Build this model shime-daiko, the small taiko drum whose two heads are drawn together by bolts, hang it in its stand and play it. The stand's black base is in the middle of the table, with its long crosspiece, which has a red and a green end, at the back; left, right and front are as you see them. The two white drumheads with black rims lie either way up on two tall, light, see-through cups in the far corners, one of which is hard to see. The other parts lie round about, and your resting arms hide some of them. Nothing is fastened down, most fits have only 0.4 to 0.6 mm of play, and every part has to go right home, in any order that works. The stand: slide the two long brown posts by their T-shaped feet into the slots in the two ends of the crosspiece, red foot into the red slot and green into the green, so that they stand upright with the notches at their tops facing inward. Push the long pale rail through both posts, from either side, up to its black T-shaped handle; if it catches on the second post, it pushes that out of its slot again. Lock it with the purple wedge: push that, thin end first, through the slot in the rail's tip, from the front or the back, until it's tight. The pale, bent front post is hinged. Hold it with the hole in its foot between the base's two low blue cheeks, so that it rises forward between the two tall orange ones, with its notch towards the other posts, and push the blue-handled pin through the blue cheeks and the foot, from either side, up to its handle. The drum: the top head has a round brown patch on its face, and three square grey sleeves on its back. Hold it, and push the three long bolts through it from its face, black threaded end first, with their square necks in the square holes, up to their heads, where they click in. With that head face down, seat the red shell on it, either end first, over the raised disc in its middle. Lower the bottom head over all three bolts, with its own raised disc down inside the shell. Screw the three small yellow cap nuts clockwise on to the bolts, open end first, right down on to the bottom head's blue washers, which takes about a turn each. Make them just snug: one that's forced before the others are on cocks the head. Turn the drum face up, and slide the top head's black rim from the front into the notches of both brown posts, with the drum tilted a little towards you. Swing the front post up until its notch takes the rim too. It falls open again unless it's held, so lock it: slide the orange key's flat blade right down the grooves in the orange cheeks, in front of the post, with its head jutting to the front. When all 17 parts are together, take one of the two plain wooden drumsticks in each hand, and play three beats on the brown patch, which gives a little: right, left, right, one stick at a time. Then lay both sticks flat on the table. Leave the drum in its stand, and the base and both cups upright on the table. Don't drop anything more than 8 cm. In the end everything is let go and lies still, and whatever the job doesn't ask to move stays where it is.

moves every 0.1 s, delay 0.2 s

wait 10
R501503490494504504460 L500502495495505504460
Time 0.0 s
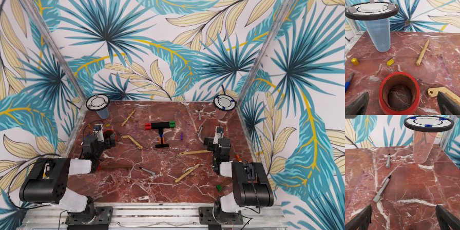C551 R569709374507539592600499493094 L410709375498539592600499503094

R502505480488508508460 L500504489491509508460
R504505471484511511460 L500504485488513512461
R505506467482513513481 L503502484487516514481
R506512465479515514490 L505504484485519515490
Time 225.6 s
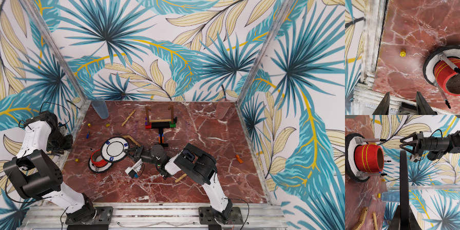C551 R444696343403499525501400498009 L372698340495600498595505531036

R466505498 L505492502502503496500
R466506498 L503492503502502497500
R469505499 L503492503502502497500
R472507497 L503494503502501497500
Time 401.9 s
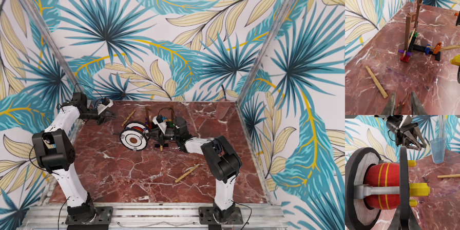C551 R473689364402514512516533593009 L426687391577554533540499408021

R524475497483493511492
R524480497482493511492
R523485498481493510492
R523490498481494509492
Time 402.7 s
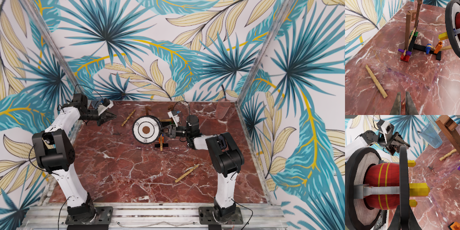C551 R487690370401507509511577563009 L427691389577554534541499409003

R518488496489494506492 L533495509528499493500
R516488495492494505492 L528493505524500493500
R518491498491495505492 L531492507526500492500
R519491499489495505492 L532490510529500491500
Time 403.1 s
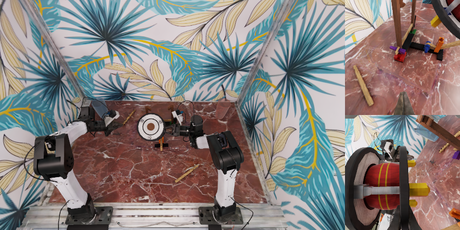C551 R492691372400504507507589546009 L435702384578548540543505410000

R516490498493495505492 L528490506525500492500
R517490499492495505492 L531491505526500492500
R518489500491495505492 L531494508528498491500
R515487499494495505492 L526500505523498493500
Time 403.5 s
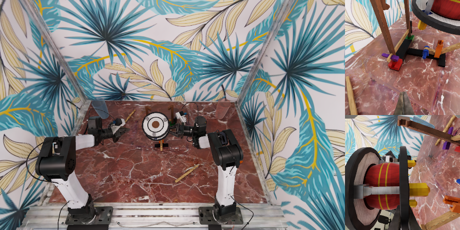C551 R497694373400502507504596527009 L444706382581535548545516412000

R510493506500496504492 L528504503523497493500
R504498512507497503492 L528497506527496492500
R501496512510497502492 L523495505525496493500
R501500514511498502492 L515490505519496495500
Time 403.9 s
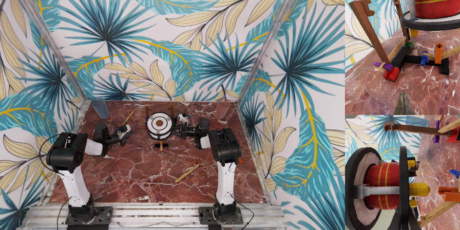C551 R501697375400500505501599511009 L452712381582522552546527415000

R501500515512498502492 L504477508516496496500
R502498514512498502492 L500476509513497497500
R503496514511498501492 L500484506508498498500
R503491513512498501492 L501489505506498499500
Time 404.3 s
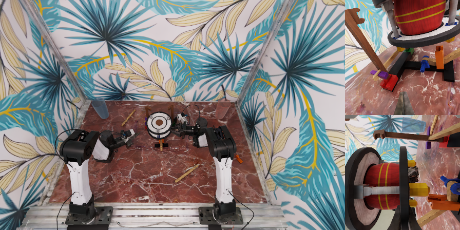C551 R500703380400499504500599510009 L457714380582512555548535420000

R503489514513499501492 L501491504505498499500
R503491513511499501492 L500493504504498499500
R503494510510499501492 L500495503
R503493508509499501492 L501498502
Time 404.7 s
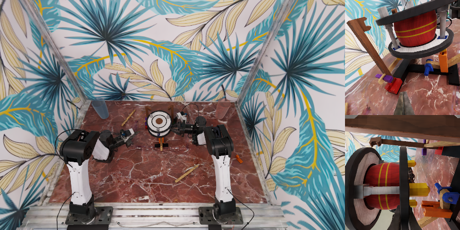C551 R500705385400499504499599512009 L457711381582509557550538422000

R503492507509500501492
R503490507509501501492
R503490509510502501492 L502502500
R503490508509502501492 L502502500
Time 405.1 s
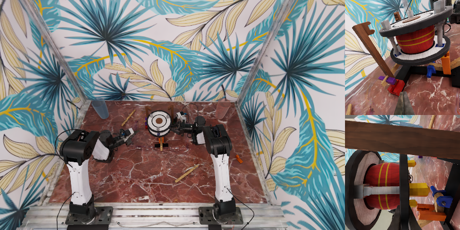C551 R499707387400499503499599512009 L457710382581507558551539424000

R503489507509502501492
R503488505509501501492
R503488504509501501492
R503488504509501501492
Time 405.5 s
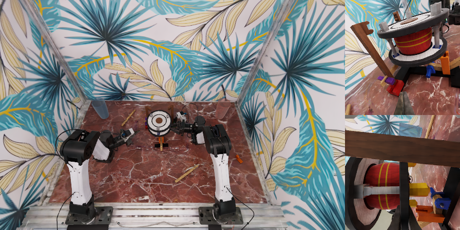C551 R499708388400499504499599513009 L457710382581507558551539423000

R503488504509501501492
R503489503508501501492
R502490502507501501492
R501493500505500501492
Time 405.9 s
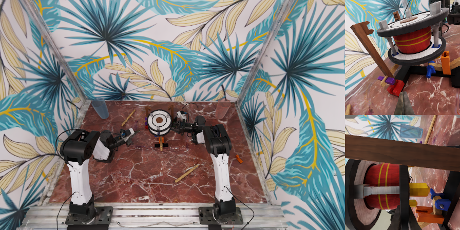C551 R500707388400498504499599515009 L457710382581507558551539423000

R500494500
R499496500
R499497500
hold
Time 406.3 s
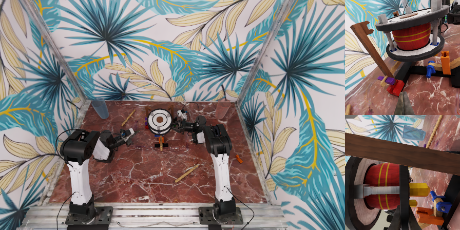C551 R500706389400497505498598521009 L457710382581507558551539423000

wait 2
R499498501498501500492
R499498503499502500492
R499497505499504501492
R499496507499505501492
R499496506499505501492
R500497505499504501492
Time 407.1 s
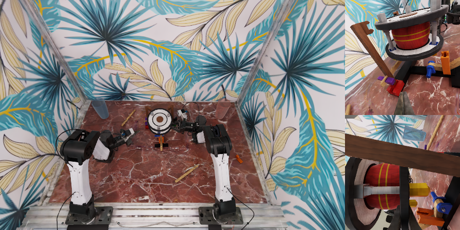C551 R500705389400497506498598522009 L457710382581507558551539423000

R499497505499504501492
R499496505499504501492
R499496506500505501492
R498496507500505501492
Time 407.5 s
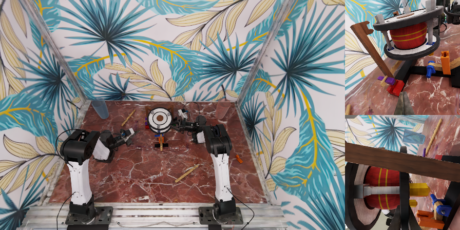C551 R500705390400497508499598521009 L457710382581507558551539423000

R498496507500505501492
R498496507500506501492
R497495509500507501492
R497495510500507501492
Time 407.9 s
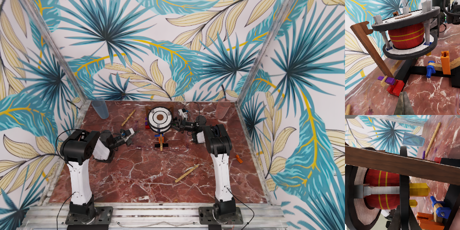C551 R500705391401496511499598521009 L457710382581507558551539423000

R498495509500507501492
R499496509499506501492
R499496508499506501492
R500496508499505501492
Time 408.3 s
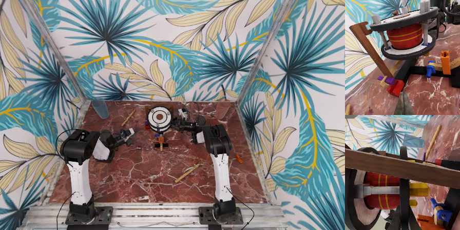C551 R500705392401496512499598522009 L457710382581507558551539423000

R500497507499505501492
R500497507499505501492
R500497506499504501492
R500498505498503500492
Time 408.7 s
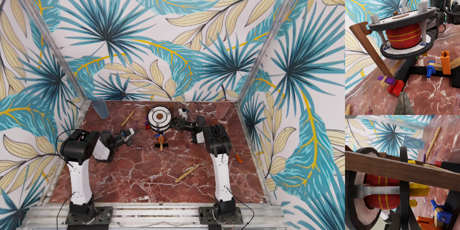C551 R500704393401496514499597522009 L457710382581507558551539423000

R500498503
hold
hold
hold
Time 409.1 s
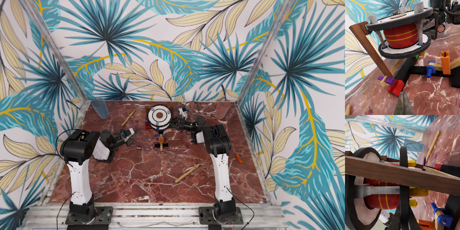C551 R499704394401495516499598522009 L457710382581507558551539423000

hold
hold
hold
hold
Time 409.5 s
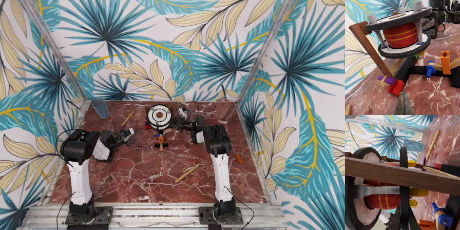C551 R499704394401496516499598521009 L457710382581508558551539423000

hold
L510503489495502502500
L520507479490504503500
L523507475489505504500
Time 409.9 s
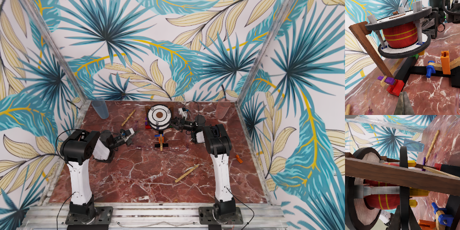C551 R499704394401496516499598521009 L458711382581508558551539423000

L524505471489505505500
L523506470488504505500
L520507472488503505500
L521509470487504506500
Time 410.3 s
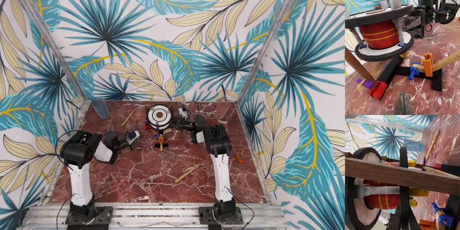C551 R499704394401496516499598520009 L466714375584517551545531416000

L521510470486503506500
L518508472487503505500
L520509469486503505500
L521510469484503506500
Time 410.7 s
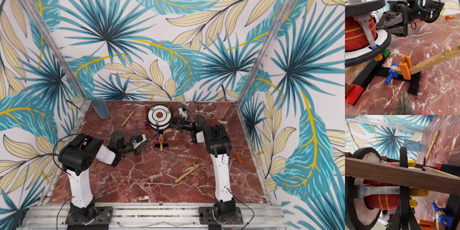C551 R499704394401496516499598520009 L475717366586528543538522410000

L518509471486503505500
L520509470485503505500
L520509471484503505500
L519505474486502504500
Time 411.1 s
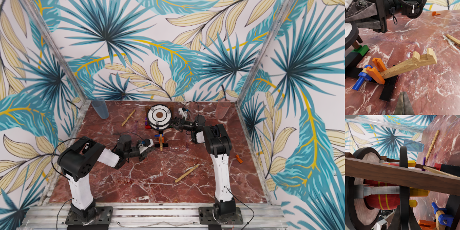C551 R499704394401496517499598520009 L483720357586538533532512406000

L518496486492501502500
L516490499497499500500
L517486506
L518485508
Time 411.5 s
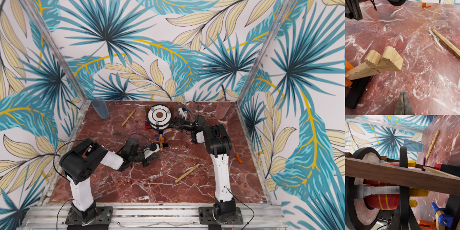C551 R499704394401496517499598521009 L489725348585547524527500404000

L511483508500498500500
L503482509498498502500
L498479509497499503500
L497473509498500503500
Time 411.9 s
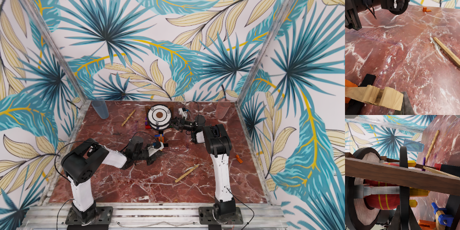C551 R499704394401496517499598521009 L494722350585547525528500404000

L497471509499500503500
L495473508498501504500
L494475508498501505500
L495474508498502505500
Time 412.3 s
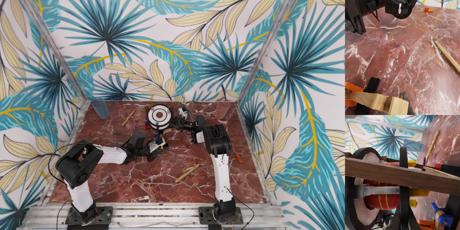C551 R499704394401496517499598521009 L495717352583551523528497404000

L495473509498502505500
L495471510499502504500
L495470511499502504500
L496468511500503503500
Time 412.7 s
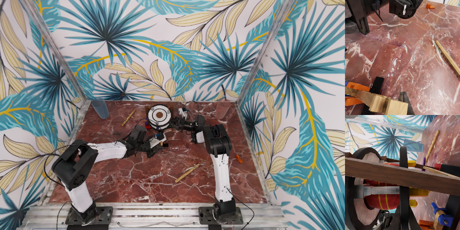C551 R499704394401496517499598521009 L494713355579558519528494404000

L496469511500503503500
L496471511500503503500
L497474510499503503500
L496478510498503503500
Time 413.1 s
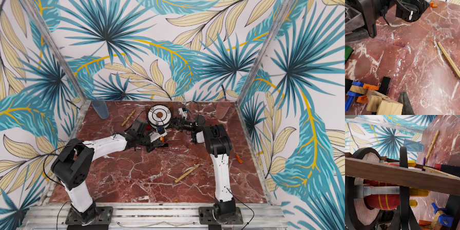C551 R499704394402496517499598521009 L494707359576563517528492404000

L494485509496503504500
L492493508495503505500
L491496507494503505500
L492495507494503505500
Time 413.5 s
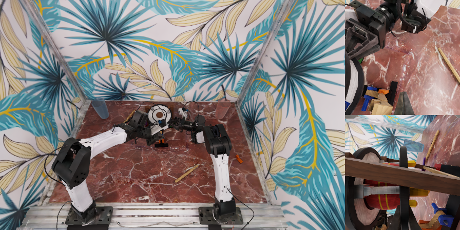C551 R499704394402496517499598521009 L495699364574565516526494404000

L493495506495503503500
L493495504496502502500
L493497502496502501500
L494497503497502500500
